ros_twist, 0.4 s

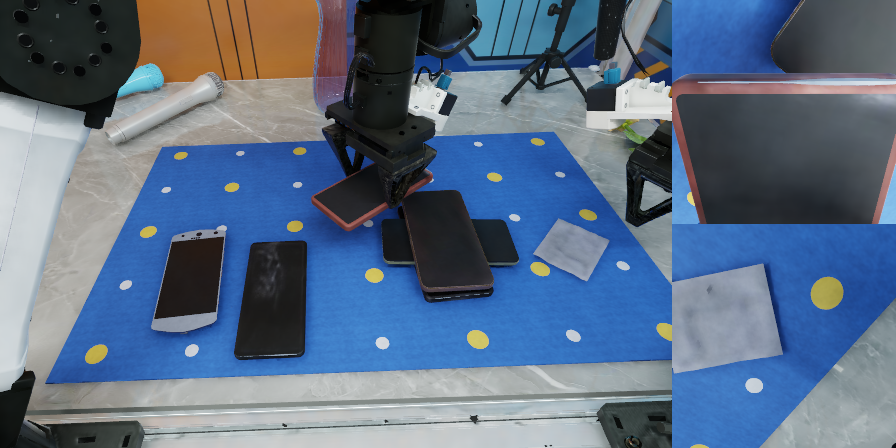R 224 -330 93, 5 5 -100, 59 -81 -1, 93. L 269 -21 89, -2 3 -100, -78 -62 -1, 68. Camera -108 26 392, 72 0 -70, -3 -100 -3

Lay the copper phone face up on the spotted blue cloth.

right_twist: {linear: {x: 0.001, y: 0.045, z: -0.013}, angular: {x: 0.13, y: -0.16, z: 0.15}}
right_gripper: {position: 0.093}
left_twist: {linear: {x: 0.058, y: 0.115, z: -0.008}, angular: {x: 0.00, y: 0.00, z: 0.72}}
left_gripper: {position: 0.057}
